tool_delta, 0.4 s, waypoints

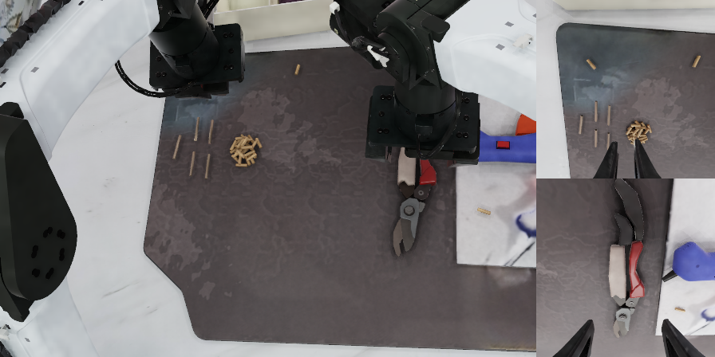R 51 643 301, -1 100 1, 99 1 -15, 64. L -183 628 404, -1 99 14, 100 1 0, 15. Camera 719, -17 90 40, 98 18 0

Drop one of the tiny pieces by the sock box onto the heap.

R500500500500500500501 L538469515510506454504
